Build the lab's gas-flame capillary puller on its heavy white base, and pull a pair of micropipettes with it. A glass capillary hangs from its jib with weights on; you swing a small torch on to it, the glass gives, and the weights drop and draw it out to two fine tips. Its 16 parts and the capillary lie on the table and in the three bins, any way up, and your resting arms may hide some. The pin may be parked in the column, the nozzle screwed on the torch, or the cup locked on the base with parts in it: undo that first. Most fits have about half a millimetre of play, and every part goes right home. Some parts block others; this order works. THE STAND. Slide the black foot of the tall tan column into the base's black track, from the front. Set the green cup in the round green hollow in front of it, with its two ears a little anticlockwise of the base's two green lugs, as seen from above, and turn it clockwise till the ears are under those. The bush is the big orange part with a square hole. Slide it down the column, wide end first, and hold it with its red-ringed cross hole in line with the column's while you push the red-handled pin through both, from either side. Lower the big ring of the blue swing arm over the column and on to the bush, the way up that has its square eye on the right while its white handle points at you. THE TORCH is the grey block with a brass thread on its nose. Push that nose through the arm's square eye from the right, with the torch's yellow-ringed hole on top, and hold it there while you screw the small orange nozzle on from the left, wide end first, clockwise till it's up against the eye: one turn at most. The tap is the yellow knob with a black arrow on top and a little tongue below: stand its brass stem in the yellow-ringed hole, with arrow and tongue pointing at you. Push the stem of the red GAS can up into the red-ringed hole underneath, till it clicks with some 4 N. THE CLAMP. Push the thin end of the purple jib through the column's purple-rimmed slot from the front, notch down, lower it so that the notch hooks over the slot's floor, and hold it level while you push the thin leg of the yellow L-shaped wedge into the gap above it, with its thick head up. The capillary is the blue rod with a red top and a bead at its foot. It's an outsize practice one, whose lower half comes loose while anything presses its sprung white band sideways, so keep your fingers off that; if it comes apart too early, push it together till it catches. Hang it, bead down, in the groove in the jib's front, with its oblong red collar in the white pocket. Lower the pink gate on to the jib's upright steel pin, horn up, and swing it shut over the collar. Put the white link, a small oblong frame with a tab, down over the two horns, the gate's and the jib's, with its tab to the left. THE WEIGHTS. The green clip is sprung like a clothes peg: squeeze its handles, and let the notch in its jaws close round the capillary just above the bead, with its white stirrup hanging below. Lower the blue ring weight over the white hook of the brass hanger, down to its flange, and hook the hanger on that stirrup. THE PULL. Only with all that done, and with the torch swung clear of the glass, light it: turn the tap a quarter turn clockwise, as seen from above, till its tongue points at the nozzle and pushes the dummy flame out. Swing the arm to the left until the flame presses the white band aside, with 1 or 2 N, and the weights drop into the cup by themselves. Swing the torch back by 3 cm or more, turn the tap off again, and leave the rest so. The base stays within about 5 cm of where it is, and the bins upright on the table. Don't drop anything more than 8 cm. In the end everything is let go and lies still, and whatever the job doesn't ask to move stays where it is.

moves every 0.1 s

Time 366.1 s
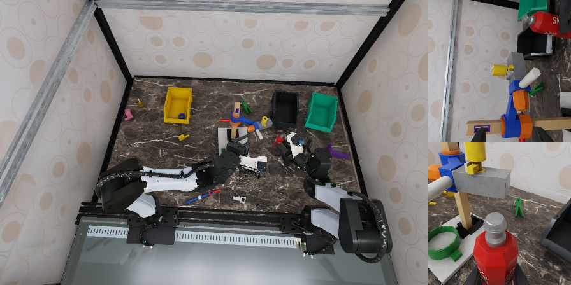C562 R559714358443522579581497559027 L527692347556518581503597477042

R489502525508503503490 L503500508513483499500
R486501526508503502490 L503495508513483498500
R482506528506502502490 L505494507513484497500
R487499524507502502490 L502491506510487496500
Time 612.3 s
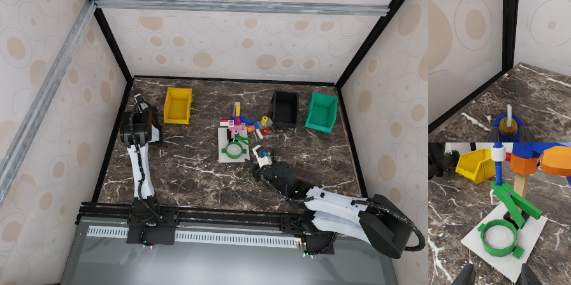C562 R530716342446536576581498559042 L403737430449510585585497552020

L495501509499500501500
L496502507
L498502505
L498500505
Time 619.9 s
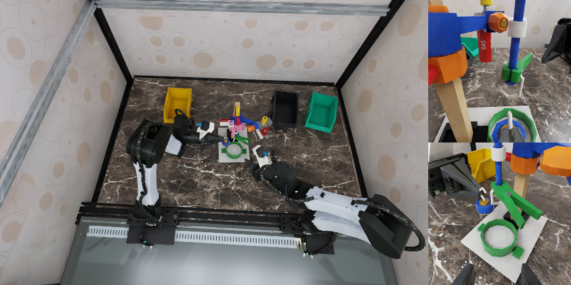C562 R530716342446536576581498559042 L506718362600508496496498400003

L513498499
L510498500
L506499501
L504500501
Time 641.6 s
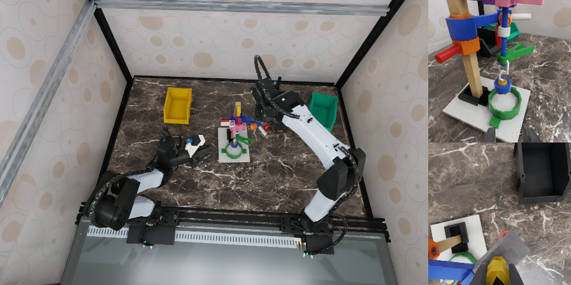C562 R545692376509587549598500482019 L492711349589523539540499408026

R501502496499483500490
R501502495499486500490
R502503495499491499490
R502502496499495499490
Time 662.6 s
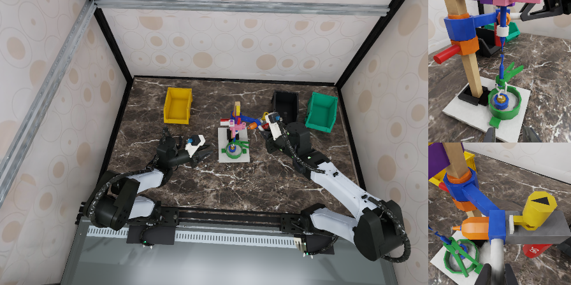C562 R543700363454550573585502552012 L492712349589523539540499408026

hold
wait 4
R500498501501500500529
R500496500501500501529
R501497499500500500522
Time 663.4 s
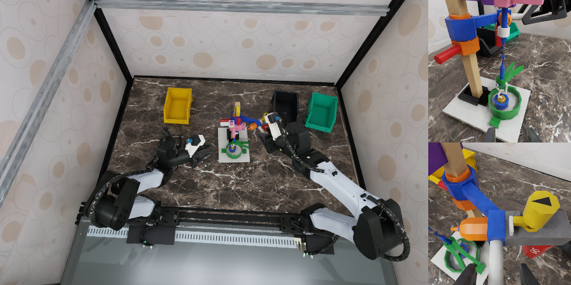C562 R542701363454551572585503552039 L492712349589523539540499408026

R503496498
R512492486499502499500
R521488475497503498500
R522486475498503498500
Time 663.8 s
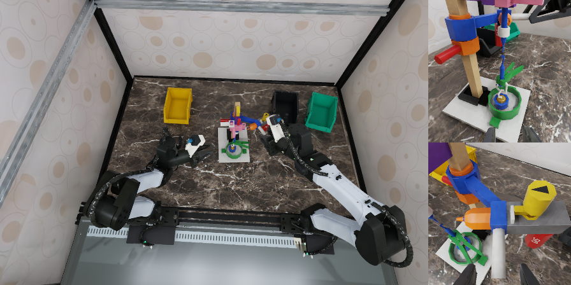C562 R544700358454553571585504552039 L492712349589523539540499408026

R522482483494508499500
R524482493488514499500
R524478501485518500500
R525477505483520499500
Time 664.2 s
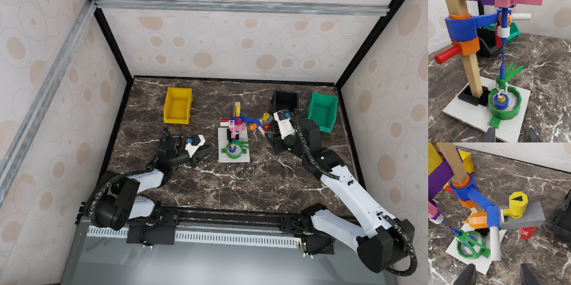C562 R548690357459558571589511543039 L492712349589523539540499408026

R525481507482522499500
R526483507482523498500
R521489506483524497500
R517493505485525495500
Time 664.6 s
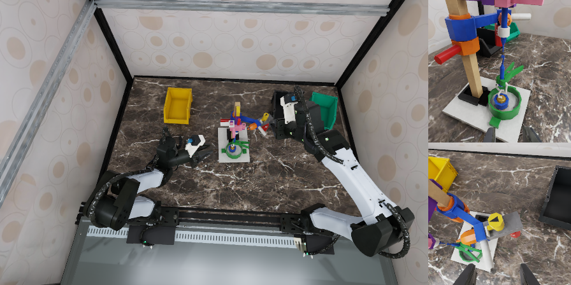C562 R551682362471568567596518523039 L492712349589523539540499408026

R510501504485525493500
R505504502485524492500
R505505502485524491500
R506504502486525491500
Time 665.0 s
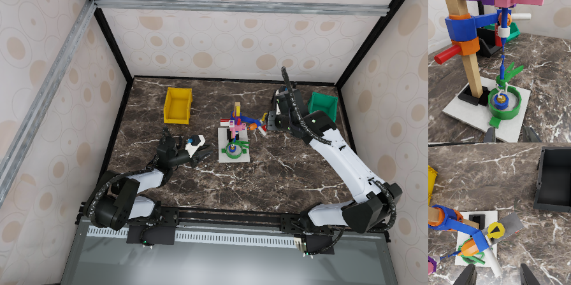C562 R546682366486579560599516501039 L492712349589523539540499408026

R506502502488523491500
R507500501490520491500
R508499500492516492500
R513499497495512493500
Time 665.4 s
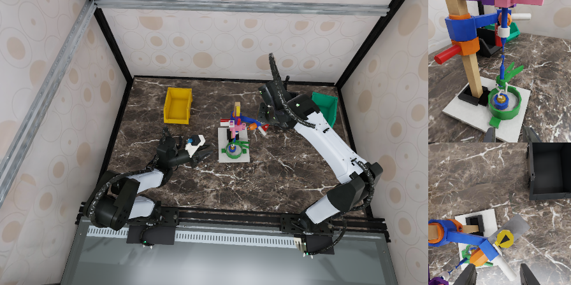C562 R543682369497585553598513484039 L492712349589523539540499408026

R514501497497508493500
R513502498498505493500
R510502502500503494500
R508502504500502494500
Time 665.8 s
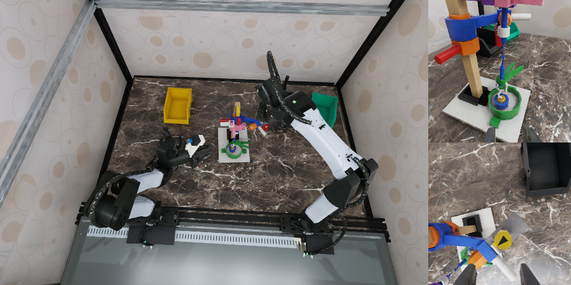C562 R543683369500587550597512479039 L492712349589523539540499408026

R508502505500502494500
R508501506501502495500
R509500503501502495500
R511498501502502495500
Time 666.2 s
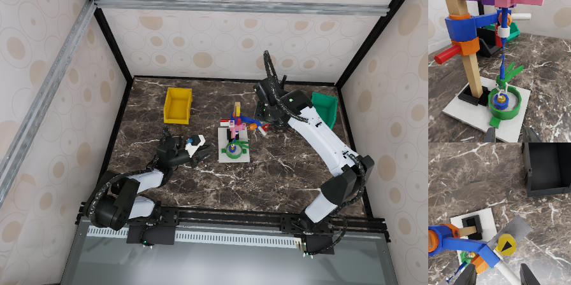C562 R542684371501587549597511479039 L492712349589523539540499408026

R511496501502502495500
R511496501502502495500
R511497501502502495500
R511497501502502495500
R510497500501501496500
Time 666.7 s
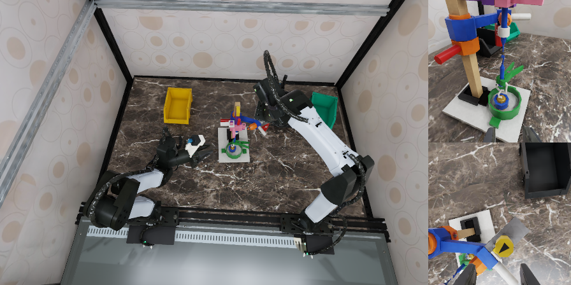C562 R543684371503586550597509478039 L492712349589523539540499408026

R508498500501501497500
R505498498
R503498498
R502499498
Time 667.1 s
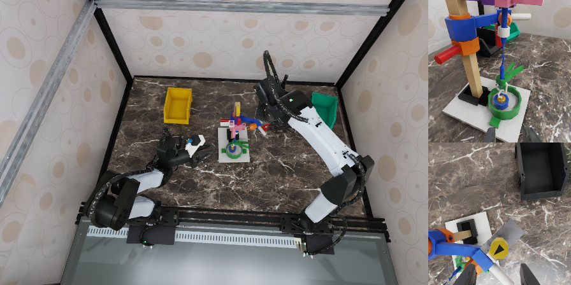C562 R544684371505586551597507477039 L492712349589523539540499408026

R501499498
R500498498
R500499498
R500498499
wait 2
R499504503
R499509506502502501500
R498513508
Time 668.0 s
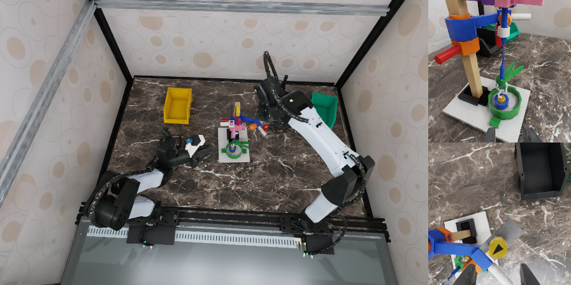C562 R544685371506586550597507477039 L492712349589523539540499408026

R499516509
R498510509
R499509510
R499508510501501501500
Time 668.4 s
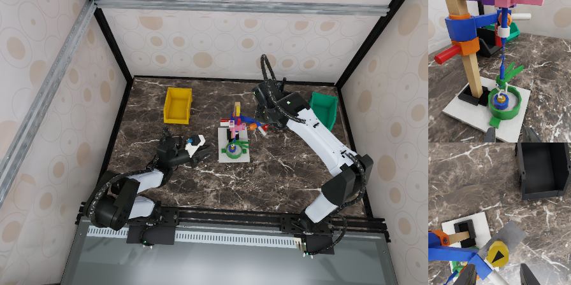C562 R544688372506586551597507477039 L492712349589523539540499408026

R500508509
R500510509
R499512509
R499515508
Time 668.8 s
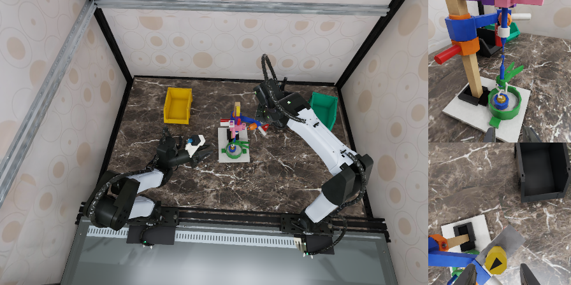C562 R545689373506586551597507476039 L492712349589523539540499408026

R499516507
R498514506
R498510506
R497507506
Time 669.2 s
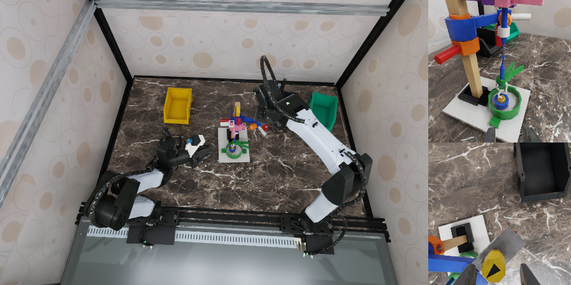C562 R545690374506586551597507476039 L492712349589523539540499408026

R498507505
R498507505
R498507504
R498507504
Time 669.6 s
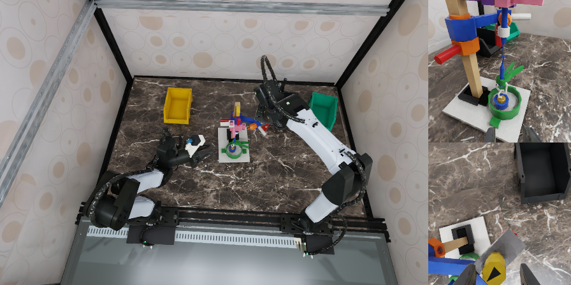C562 R545690374506585552597508476039 L492712349589523539540499408026

R497507502
R497506502
R498506501
R499504500
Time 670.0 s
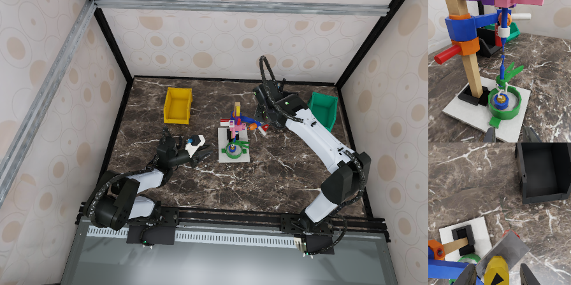C562 R545692375506586551597508476039 L492712349589523539540499408026

R500502500
hold
hold
R500500500500500499460
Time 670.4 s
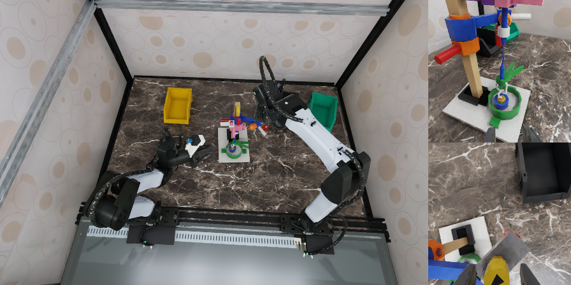C562 R545692375506586551597508476029 L492712349589523539540499408026

R500500499500500499460
R500500500500500499483
R500500500500500499483
R500500500500501499483
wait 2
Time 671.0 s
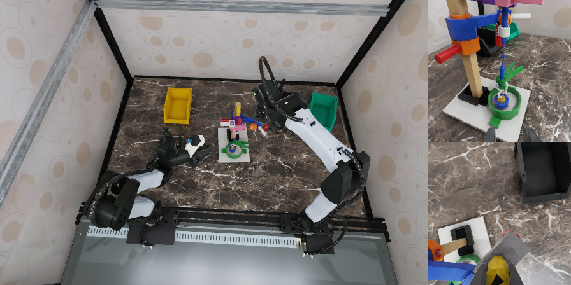C562 R545692375506586551597507476018 L492712349589523539540499408026

hold
hold
hold
R498498501500492500490
R495498502501484500490
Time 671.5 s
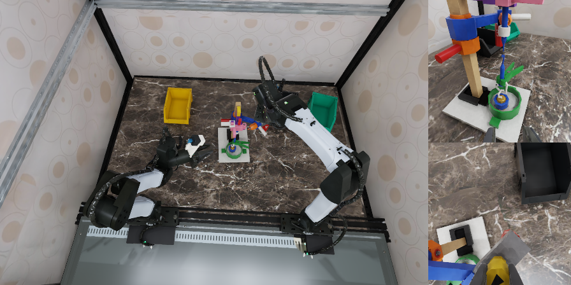C562 R545692375506586551597506478018 L492712349589523539540499408026

R494498501501479500490
R493499500502478501490
R493499499502477502490
R493499498502477502490
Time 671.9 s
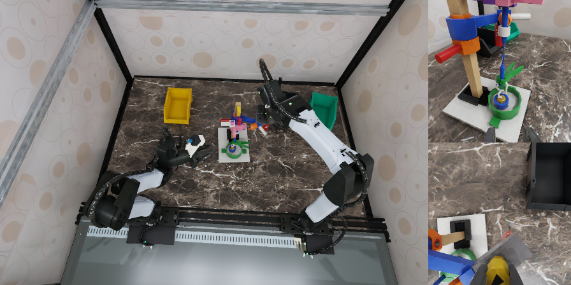C562 R545692375499586551600504496018 L492712349589523539540499408026

R493499498502477502490
R493499498502477502490
R493499497502477502490
R493499497501477502490
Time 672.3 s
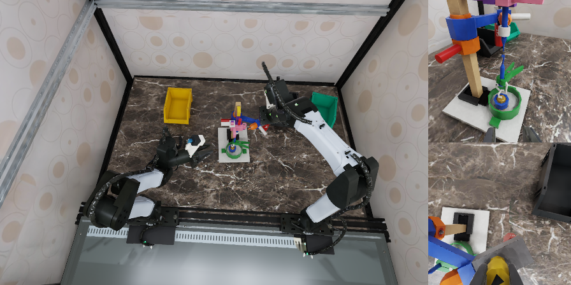C562 R545692375489586551599504514018 L492712349589523539540499408026

R493499496502477502490
R493499496502476502490
R494499496502476502490
R494499495502476501490
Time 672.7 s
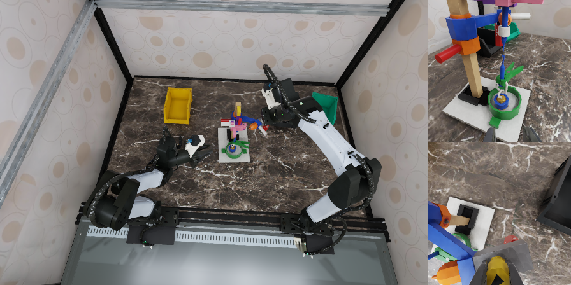C562 R545692376480586548594504533018 L492712349589523539540499408026

R494500495502477501490
R494500494502477501490
R494500494502477502490
R494500494501477502490
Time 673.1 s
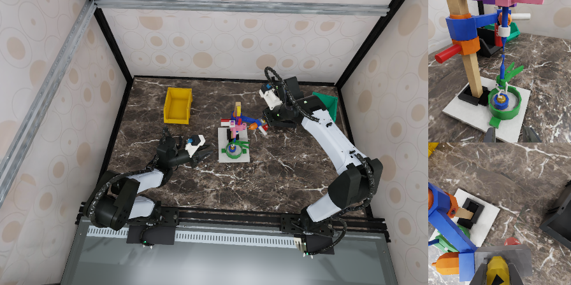C562 R545692375471585544587503550018 L492712349589523539540499408026

R495500494501477501490
R495500494501477501490
R495500494500477501490
R495500493500477501490
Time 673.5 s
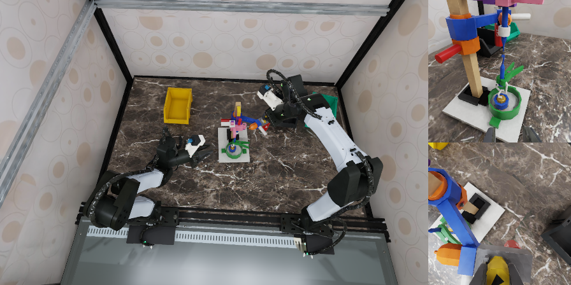C562 R545692375464585539576502565018 L492712349589523539540499408026

R495500493500477501490
R495500492500477501490
R496500492500477501490
R496500492500477501490
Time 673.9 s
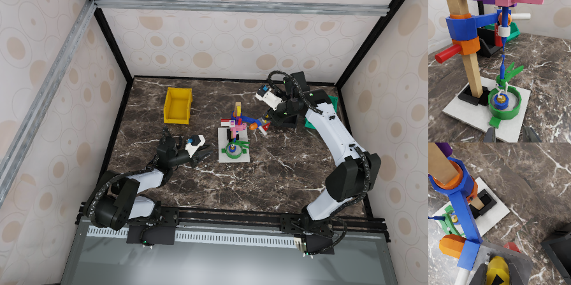C562 R545692375458585532562501579019 L492712349589523539540499408026

R496500492500477501490
R497500491499477501490
R497500491499478501490
R497500491499478502490
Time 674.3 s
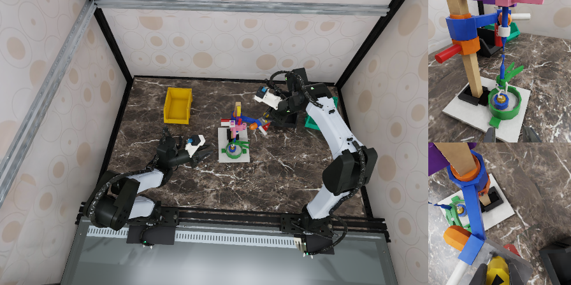C562 R545692375453585524545500589019 L492712349589523539540499408026

R498500491499478502490
R498500490499478502490
R498500493500481502490
R498499496500483502490
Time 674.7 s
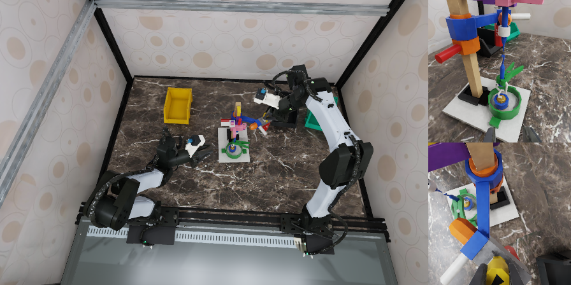C562 R545692375450585515529500596019 L492712349589523539540499408026

R498499497500488502490
R498499497499492502490
R498500495499495503490
R498500495499496503490
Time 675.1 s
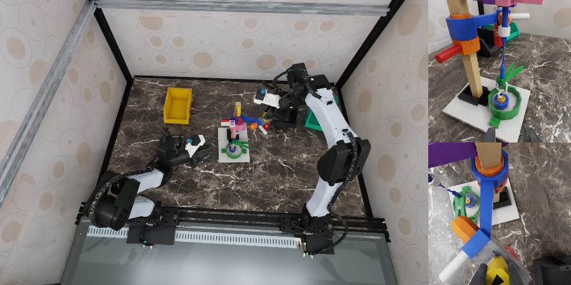C562 R545692376450586513522499597019 L492712349589523539540499408026

R498499495498497503490
R498499495498498503490
R498500496498499503490
R498499496
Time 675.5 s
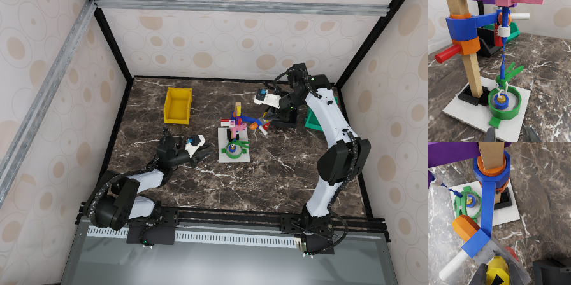C562 R545692375449585512521499598019 L492712349589523539540499408026

R498500496
R498500496
R499500497
R499500497
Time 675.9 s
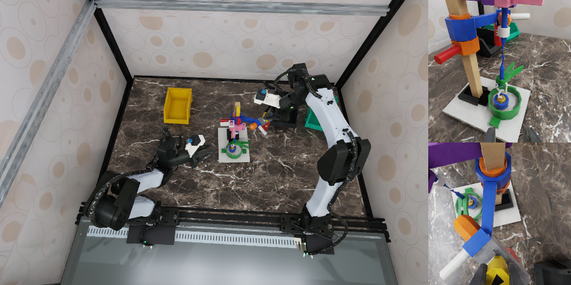C562 R545692375447584511521500598019 L492712349589523539540499408026

R500501497
R500501498
R499500498
R499500498
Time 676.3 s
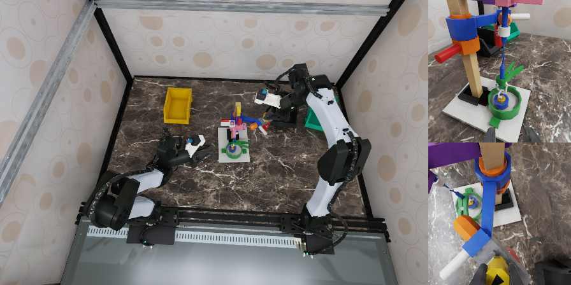C562 R545692375447584511521500598019 L492712349589523539540499408026

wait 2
R500500499500500499523
R500500499500500499522
R500499499500500499519
R500497501
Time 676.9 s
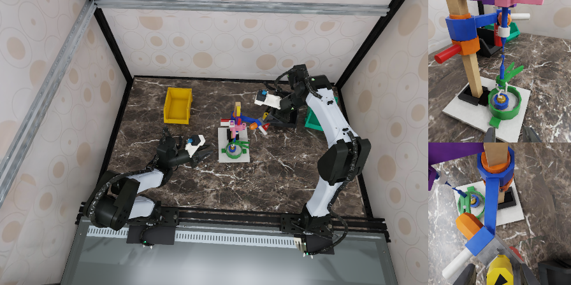C562 R545693374447584509521502598040 L492712349589523539540499408026

R500496502
R500496503
R500496503
R500496503
R503493501501500500500
R506490498
R508489497500499499500
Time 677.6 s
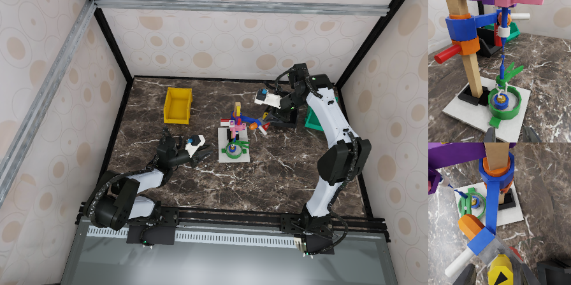C562 R545691374447584510521502598040 L492712349589523539540499408026

R510489495
R512486493499498499500
R516486492
R527480492499500500500
